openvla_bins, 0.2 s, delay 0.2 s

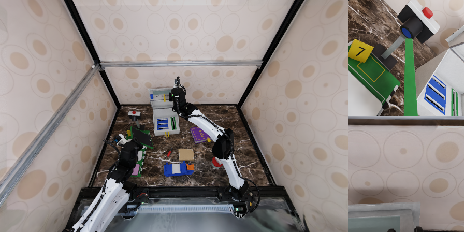R 16 -174 853, -4 -67 74, 100 -4 2, 17. L -236 142 772, -15 -46 87, 71 -67 -23, 9. Camera 887, 0 -64 -76

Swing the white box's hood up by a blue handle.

128 128 128 128 128 128 36 128 128 128 128 128 128 1
